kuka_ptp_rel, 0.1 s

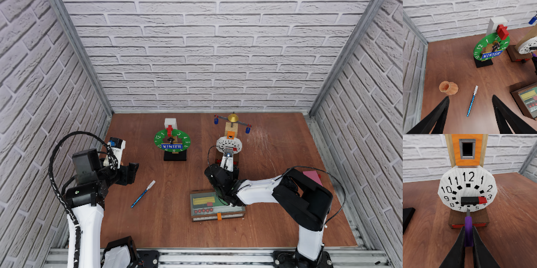R joints 52 110 52 18 55 33, 372 -58 94, 91 -16 -37, -17 -99 1, 11. L joints 18 49 50 -43 23 18, 272 319 239, 76 -17 -63, -21 -98 2, 73. Camera -108 50 896, 62 0 -79, 0 -100 0

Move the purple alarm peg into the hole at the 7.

R: PTP_REL {A1 0.03, A2 0.02, A3 -0.12, A4 0.30, A5 0.06, A6 -0.14}
R: GRIP(5.8)
L: GRIP(72.3)
